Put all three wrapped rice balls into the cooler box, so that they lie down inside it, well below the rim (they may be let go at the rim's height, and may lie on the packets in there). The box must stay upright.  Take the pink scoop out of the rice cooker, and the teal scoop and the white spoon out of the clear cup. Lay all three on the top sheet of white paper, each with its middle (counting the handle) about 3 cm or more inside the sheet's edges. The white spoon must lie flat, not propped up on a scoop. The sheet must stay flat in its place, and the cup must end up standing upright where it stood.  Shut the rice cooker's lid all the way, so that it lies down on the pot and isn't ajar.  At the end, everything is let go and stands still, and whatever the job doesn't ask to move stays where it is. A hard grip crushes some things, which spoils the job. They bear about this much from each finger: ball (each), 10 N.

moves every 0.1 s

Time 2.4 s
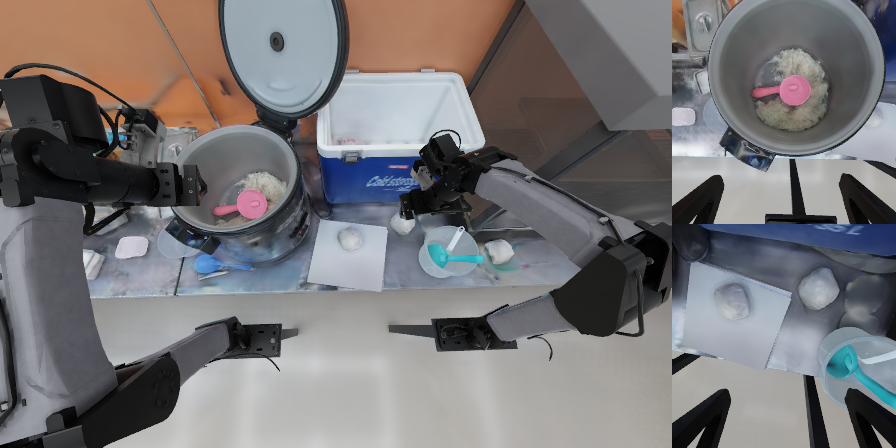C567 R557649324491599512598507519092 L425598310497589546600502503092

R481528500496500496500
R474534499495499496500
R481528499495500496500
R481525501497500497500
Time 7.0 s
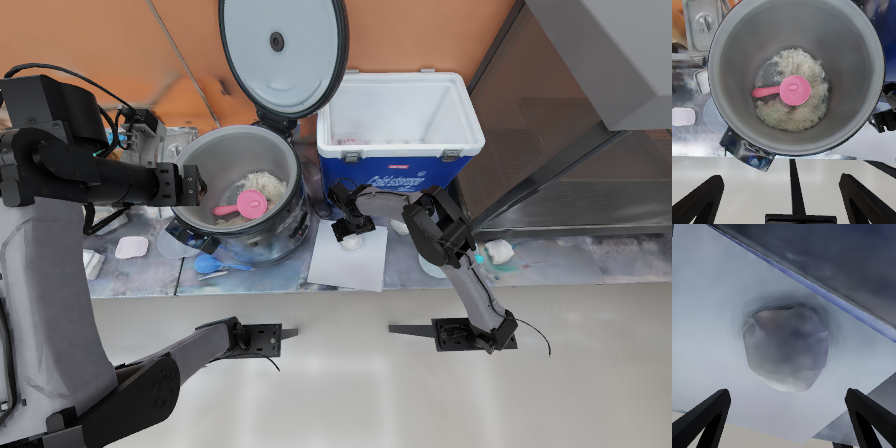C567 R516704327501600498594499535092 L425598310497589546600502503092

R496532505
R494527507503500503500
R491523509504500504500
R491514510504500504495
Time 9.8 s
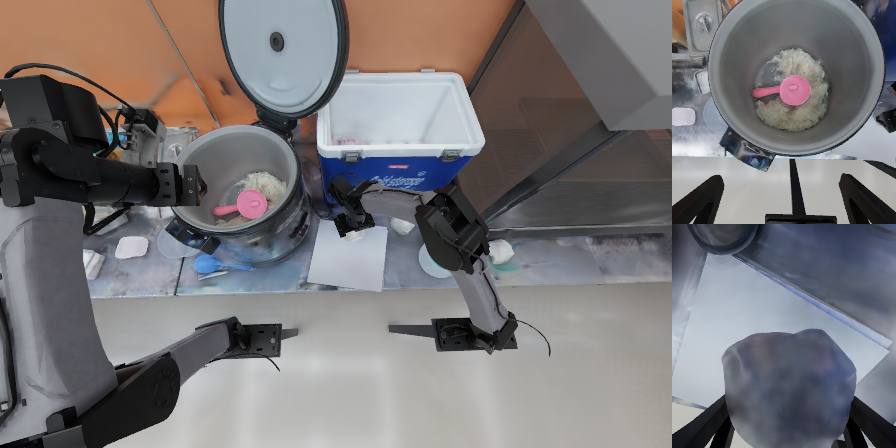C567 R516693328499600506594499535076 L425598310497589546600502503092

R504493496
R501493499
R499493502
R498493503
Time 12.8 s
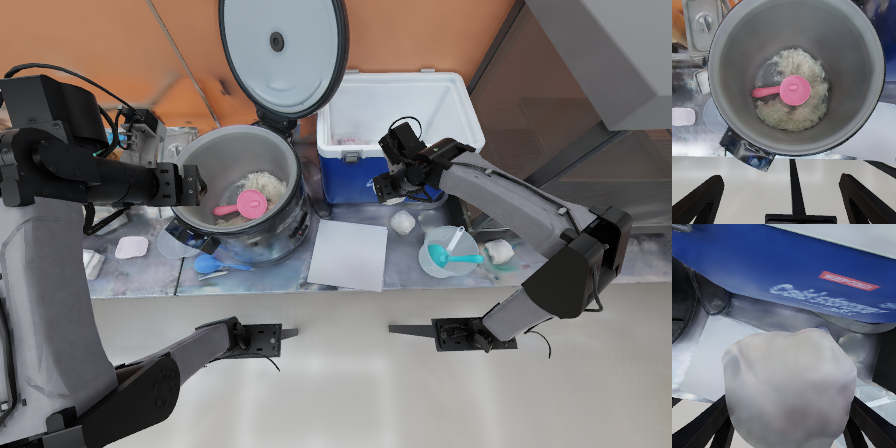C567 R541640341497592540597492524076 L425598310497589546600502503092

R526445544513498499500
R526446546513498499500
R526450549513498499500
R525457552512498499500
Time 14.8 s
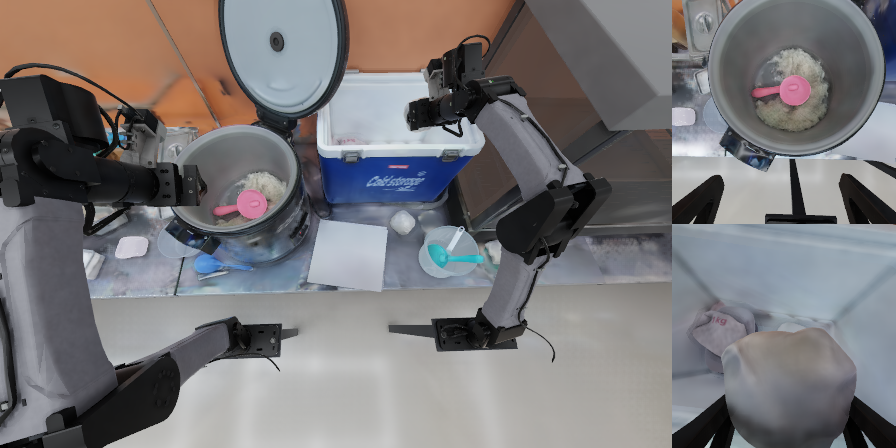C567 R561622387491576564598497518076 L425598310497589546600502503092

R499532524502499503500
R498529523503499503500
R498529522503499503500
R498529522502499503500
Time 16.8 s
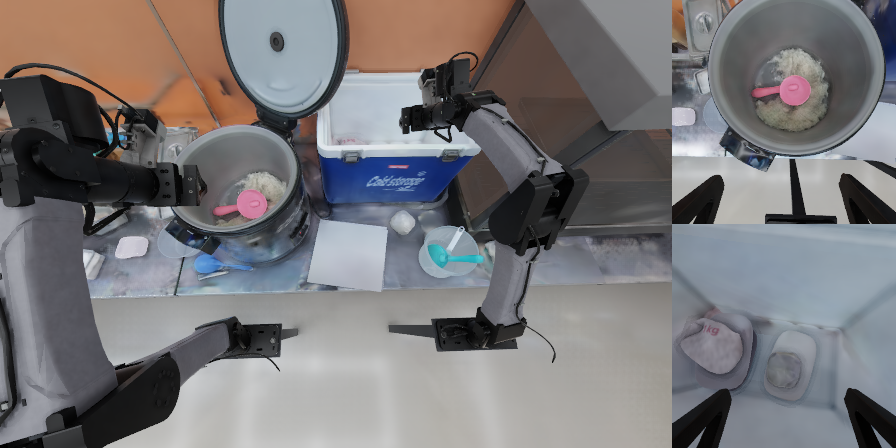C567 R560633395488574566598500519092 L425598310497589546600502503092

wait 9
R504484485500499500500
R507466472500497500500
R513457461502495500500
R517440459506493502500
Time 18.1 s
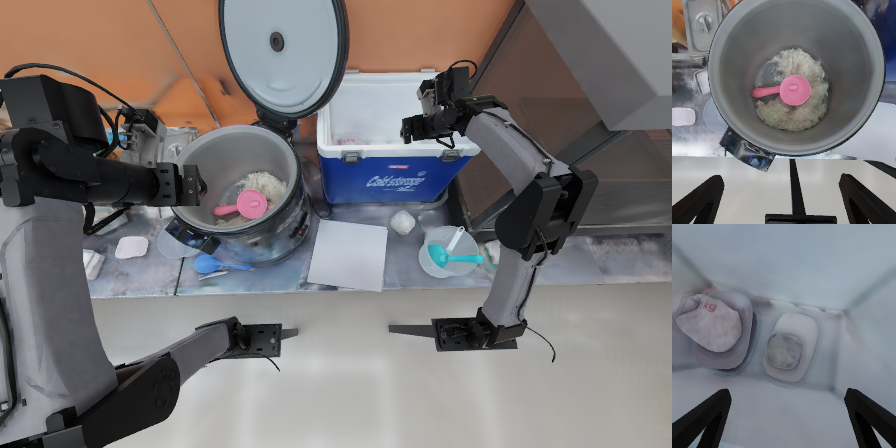C567 R562635386487579559597499522092 L425598310497589546600502503092

R520437460509492503500
R520449462509492503500
R518466460506491502500
R516476461506490502500
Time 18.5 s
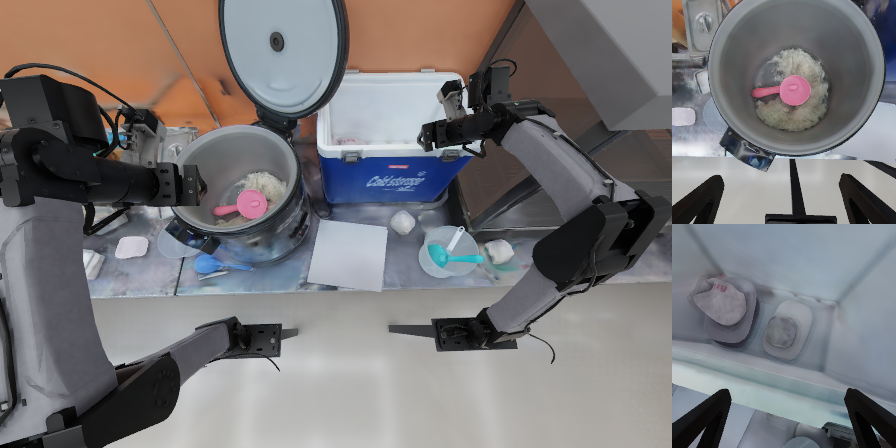C567 R570627372483579559596500528092 L425598310497589546600502503092

R510475475507492502500
R510473476509493502500
R511473474510492502500
R515478465509492502500
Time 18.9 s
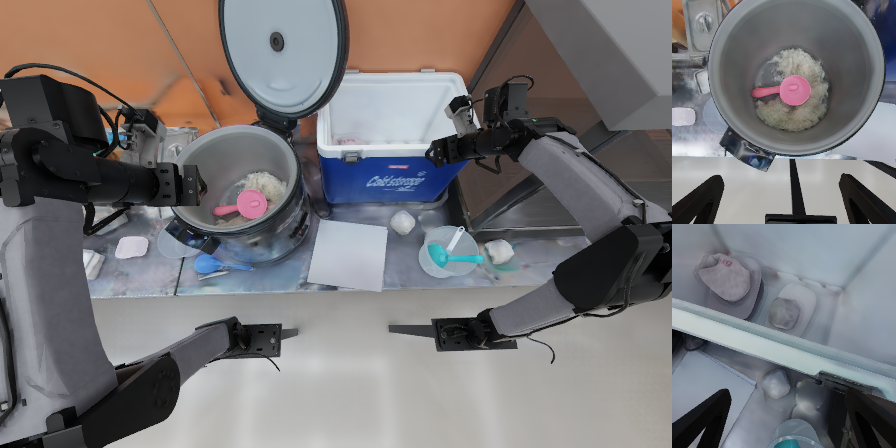C567 R575629361479580555594501534092 L425598310497589546600502503092

R512475476510493502500
R510476478511493503500
R509481476511492503500
R513488468510492503500
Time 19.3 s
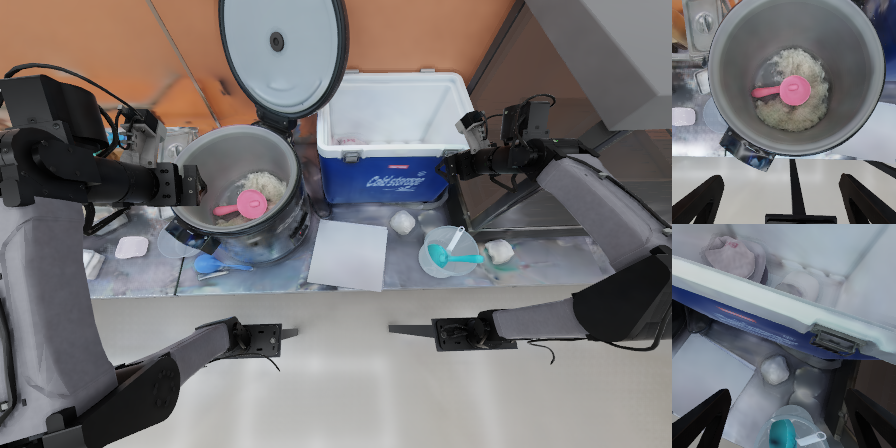C567 R579630352475580555592502539092 L425598310497589546600502503092

R509483478510494502500
R508483480511494502500
R509486478511493502500
R514494470510493502500
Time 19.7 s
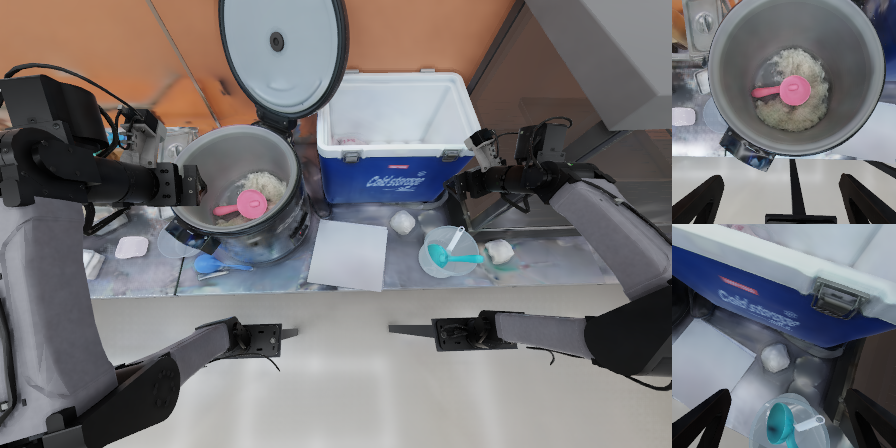C567 R585634341472579555591503542092 L425598310497589546600502503092

R510489478510494502500
R508489481511494502500
R509493480512494502500
R514500473511494502500
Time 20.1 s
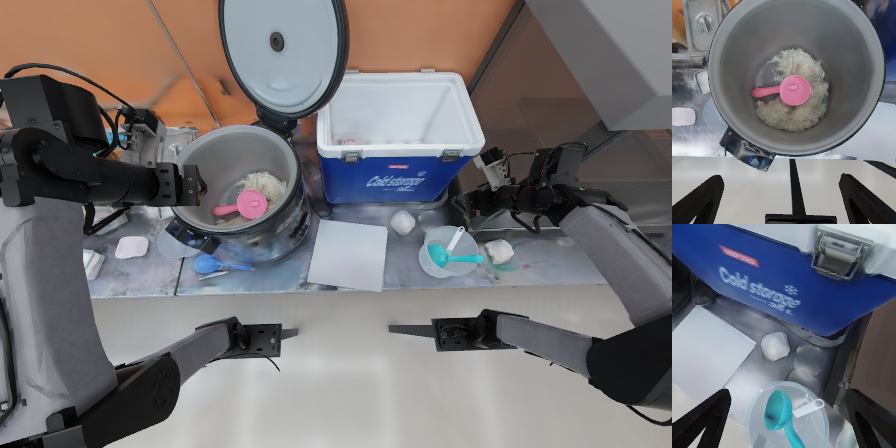C567 R590638331469578555589504544092 L425598310497589546600502503092

R510494481510495501500
R510494484511494501500
R512498484512495501500
R518506477511496502500
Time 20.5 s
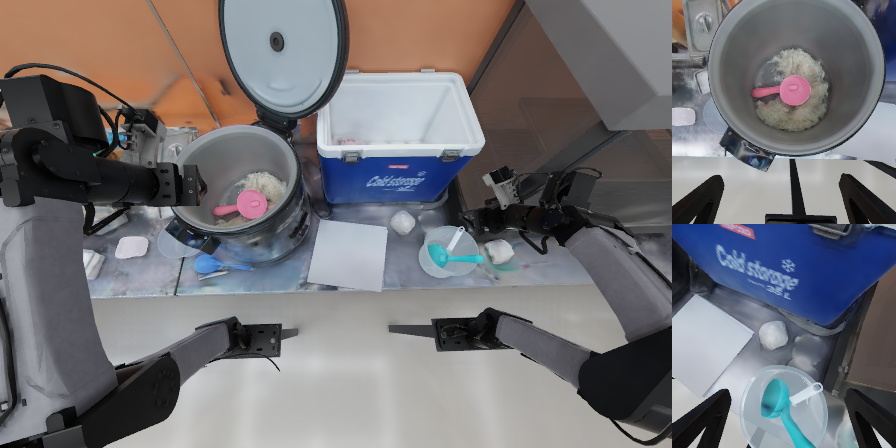C567 R595642325468576557589504545092 L425598310497589546600502503092

R512499485510496501500
R513498490511495500500
R516500490512496500500
R523508485511498501500
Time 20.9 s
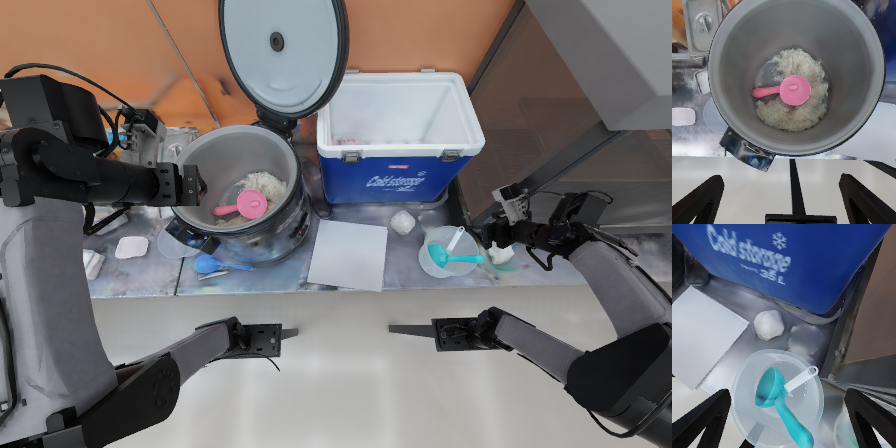C567 R604649317468574559590505544092 L425598310497589546600502503092

R514502491510497500500
R515501496510496500500
R519506497509497500500
R527515492508500502500
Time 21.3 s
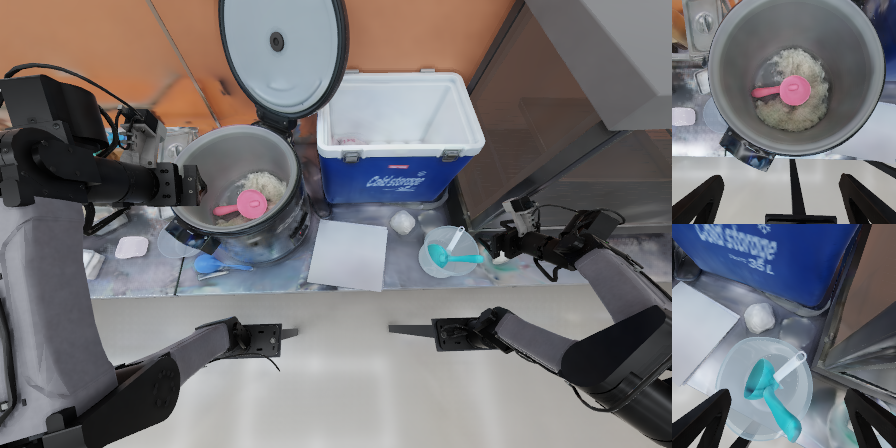C567 R611654313469572562591504542092 L425598310497589546600502503092

R519511494507499501500
R519509497508499500500
R523509500508499500500
R529515498507502501500
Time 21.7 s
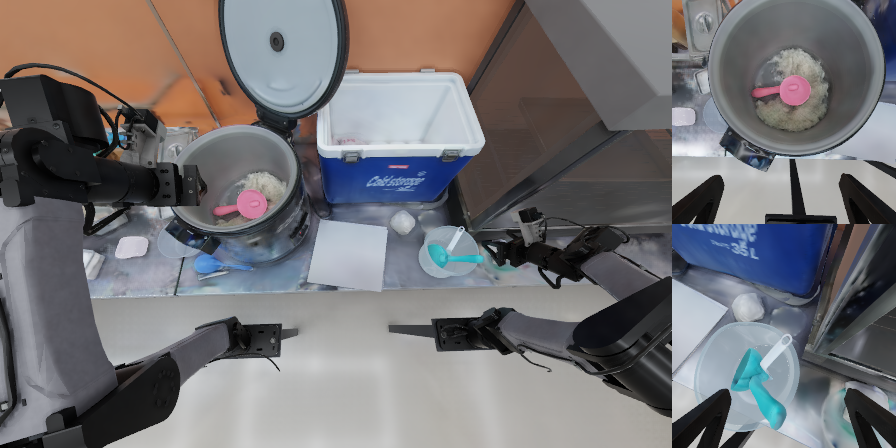C567 R620662310469571563592505538092 L425598310497589546600502503092

R523510499507501500500
R524508501508500499500
R528509502509501498500
R534515500507503499500
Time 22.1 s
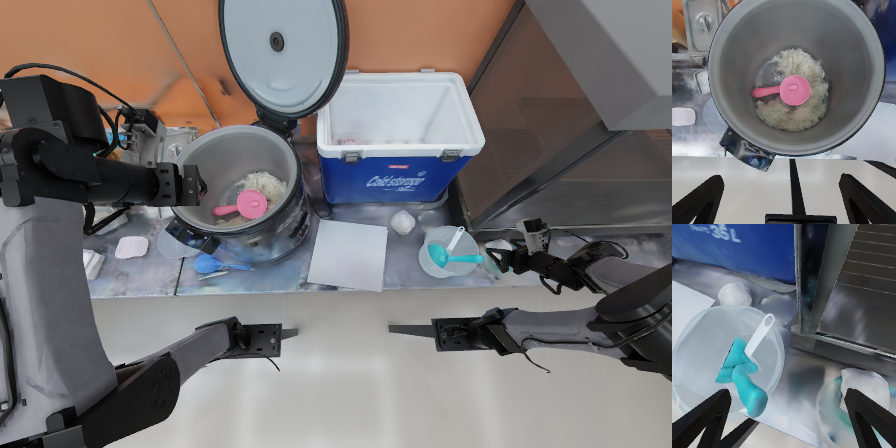C567 R627670307470570565594508534092 L425598310497589546600502503092

R529507504508502498500
R532505506509501496500
R535507506509502496500
R539514503508503497500
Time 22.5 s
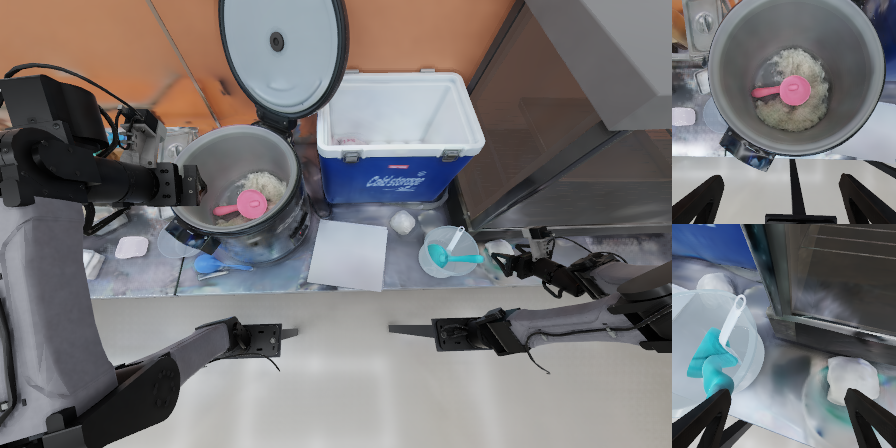C567 R636677305474570567595506531092 L425598310497589546600502503092

R531509503508502498500
R530509504508502497500
R532511503508502497500
R536518502508504497500
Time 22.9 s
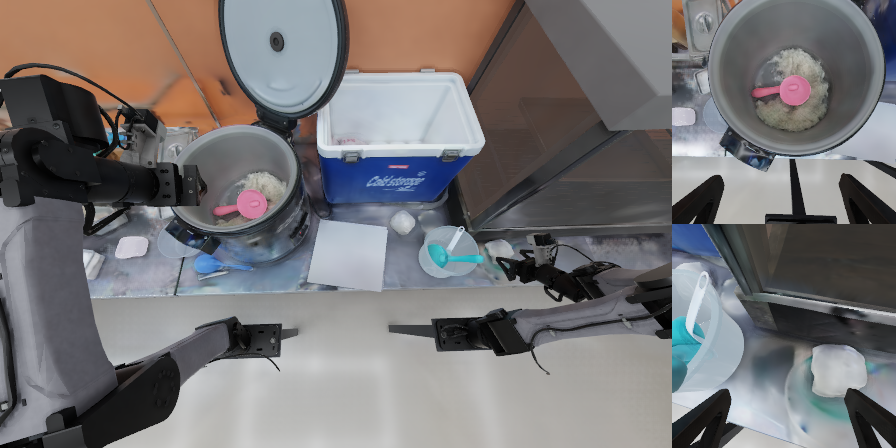C567 R644685304477569569596505527092 L425598310497589546600502503092

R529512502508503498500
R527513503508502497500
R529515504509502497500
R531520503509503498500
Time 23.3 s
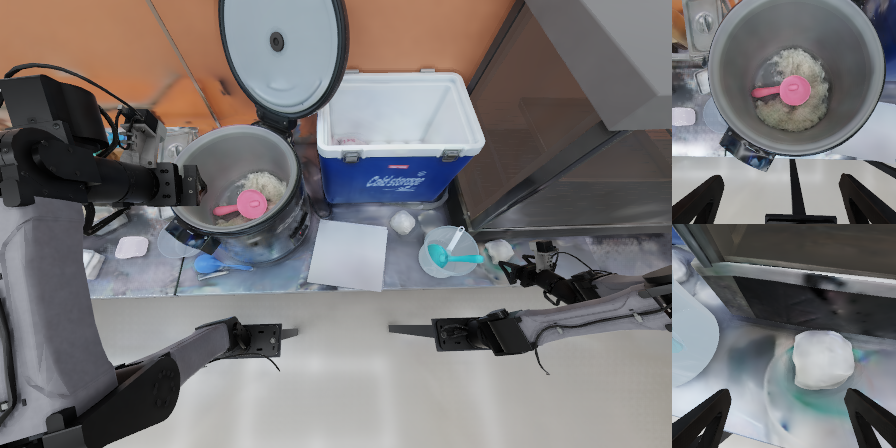C567 R652694302480567571597504524092 L425598310497589546600502503092

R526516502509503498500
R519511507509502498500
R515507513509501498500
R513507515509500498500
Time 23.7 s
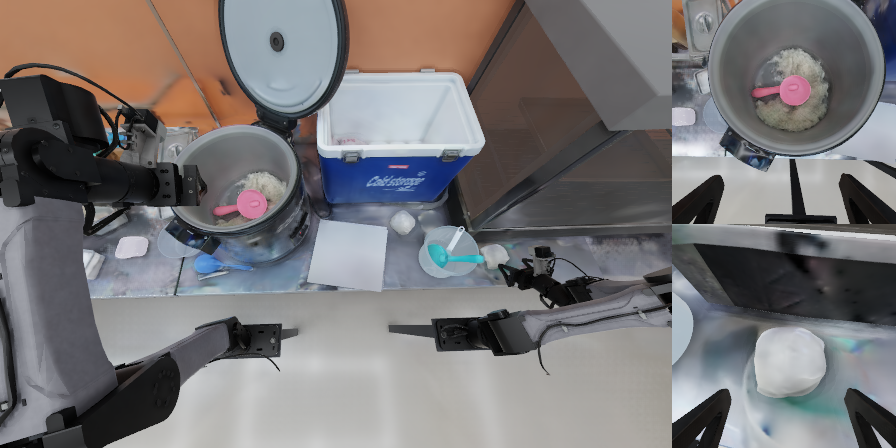C567 R657702302483565574598502521092 L425598310497589546600502503092

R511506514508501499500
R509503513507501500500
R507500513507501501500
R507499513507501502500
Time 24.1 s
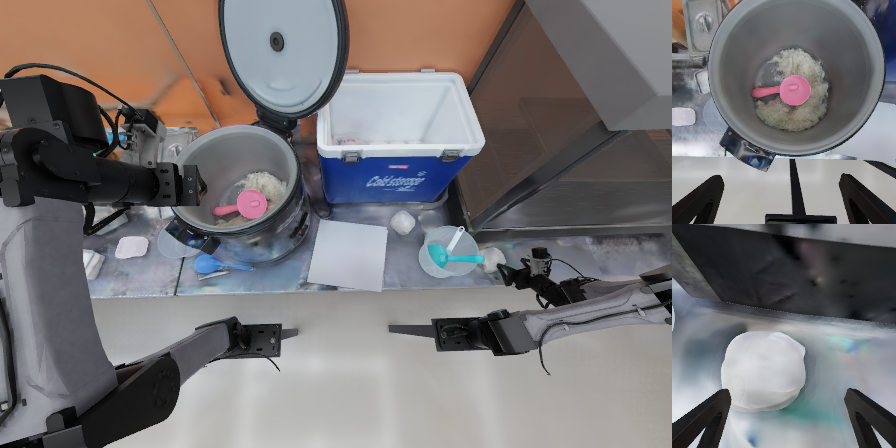C567 R659705304485563576598499521092 L425598310497589546600502503092

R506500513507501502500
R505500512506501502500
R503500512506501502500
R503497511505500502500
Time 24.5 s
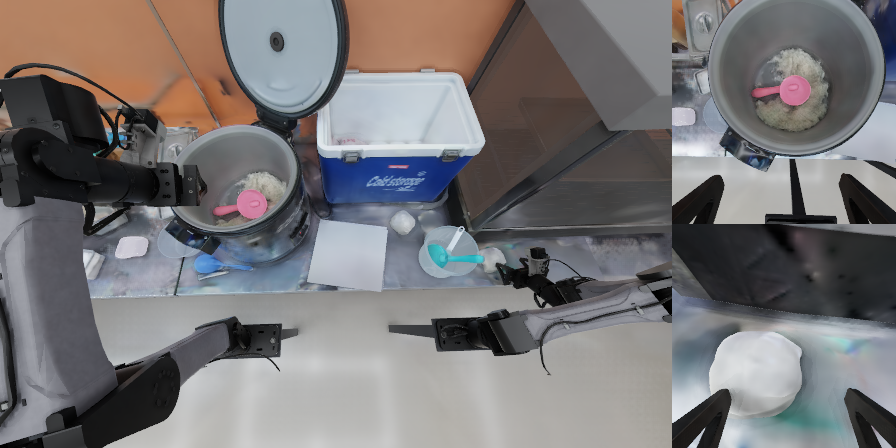C567 R659708305486562577598498520092 L425598310497589546600502503092

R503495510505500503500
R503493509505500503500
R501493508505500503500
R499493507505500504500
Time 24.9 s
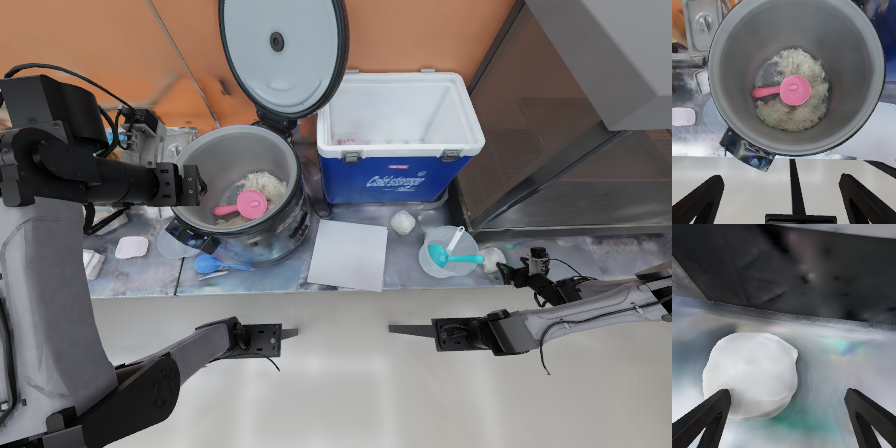C567 R660708305486562577598497520092 L425598310497589546600502503092

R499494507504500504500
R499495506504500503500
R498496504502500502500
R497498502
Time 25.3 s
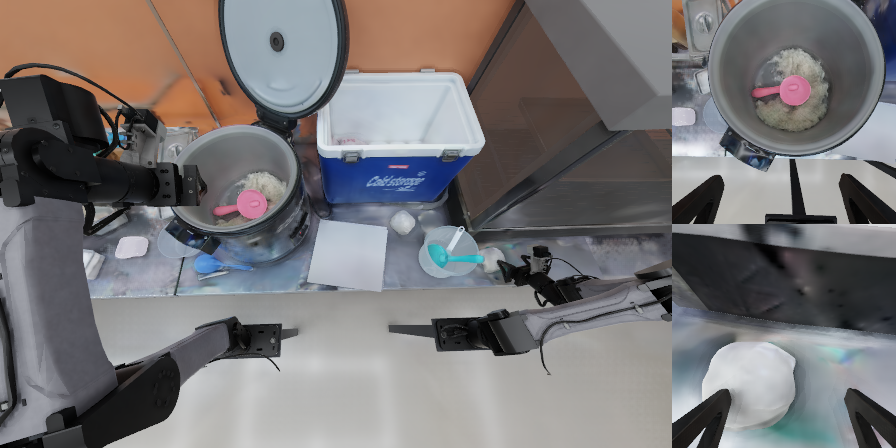C567 R661706307485559579598498520092 L425598310497589546600502503092

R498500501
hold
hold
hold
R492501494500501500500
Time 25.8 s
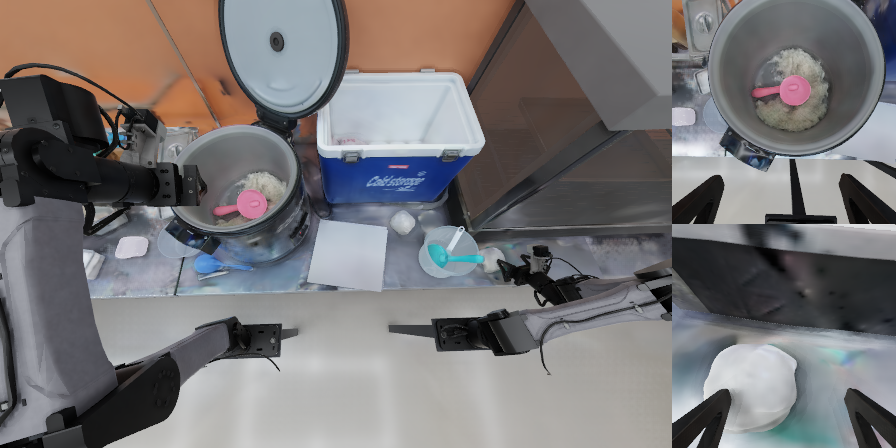C567 R660706307485558580598499520092 L425598310497589546600502503092

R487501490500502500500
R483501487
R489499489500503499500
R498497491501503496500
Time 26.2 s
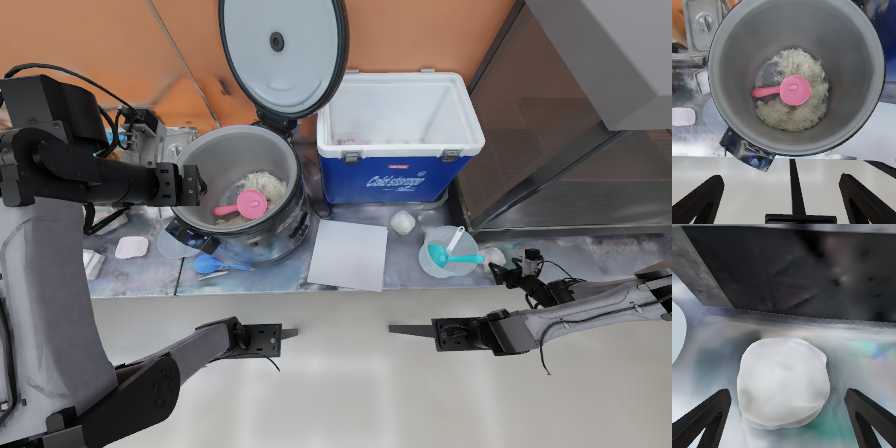C567 R653708305482559579598504519092 L425598310497589546600502503092

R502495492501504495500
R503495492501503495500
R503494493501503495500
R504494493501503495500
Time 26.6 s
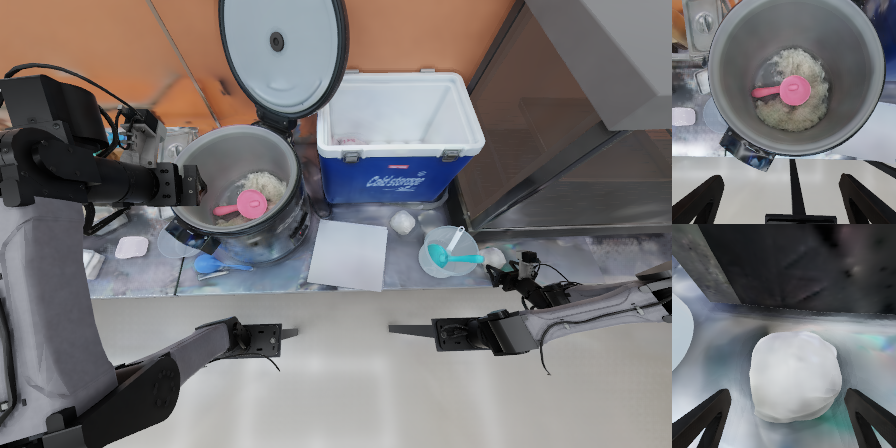C567 R650708303483559579598504517092 L425598310497589546600502503092

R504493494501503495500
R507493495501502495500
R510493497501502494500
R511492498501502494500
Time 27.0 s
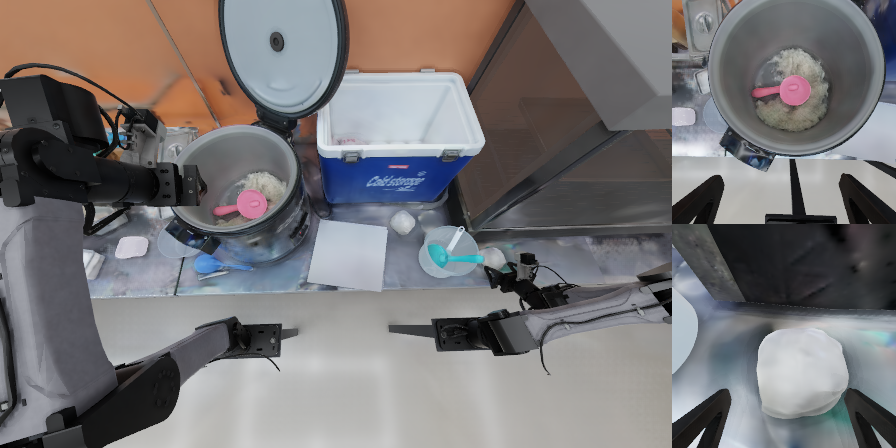C567 R649709302484559579599505516092 L425598310497589546600502503092

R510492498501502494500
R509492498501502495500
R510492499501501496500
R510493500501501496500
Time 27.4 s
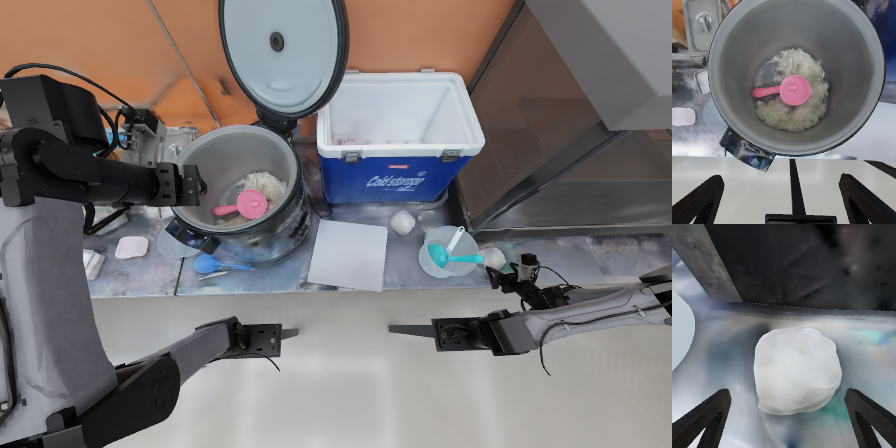C567 R650708301487559580599502515092 L425598310497589546600502503092

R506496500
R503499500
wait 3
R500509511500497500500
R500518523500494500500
